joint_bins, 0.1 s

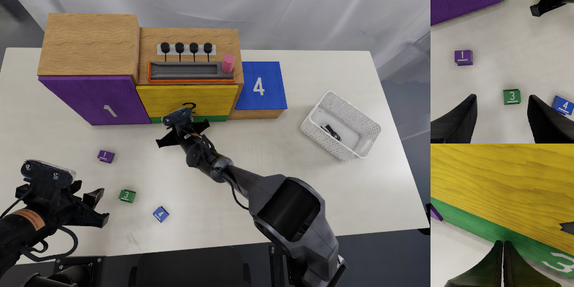R joints 46 128 -74 66 -14 -49, 426 44 34, 68 33 -66, 41 -91 -3, 0. L joints -18 51 -42 -4 56 5, 207 217 210, 46 -18 -87, -37 -93 0, 44. Camera 150 -6 707, 29 -10 -95, -5 -99 9

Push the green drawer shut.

132 124 137 123 123 137 0 128 128 128 128 128 128 112
